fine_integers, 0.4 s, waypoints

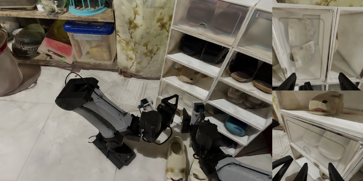R 274 124 181, 71 69 -14, 70 -72 3, 38. L 246 186 209, 100 9 2, -1 -1 100, 76. Camera -196 5 786, 50 45 -74, 67 -74 0
27441,12390,18085,-19129,-8045,-16725,3767,24648,18604,20876,11564,12637,12873,7607

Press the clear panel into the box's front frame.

24072,12142,19137,-18604,-8106,-16477,3760,23989,19061,20204,11709,12695,13013,7562
